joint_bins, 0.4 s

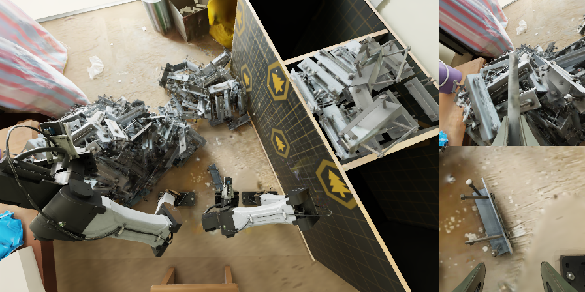R joints 103 78 52 -73 32 107, 45 -36 118, 54 0 -84, -2 -100 -1, 61. L joints 56 71 120 -82 12 41, 169 418 469, 62 57 -54, 34 -82 -47, 11. Camera 68 6 887, 26 -2 -97, -1 -100 1

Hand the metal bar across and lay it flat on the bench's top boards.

168 136 112 141 148 132 172 172 153 147 145 122 113 0
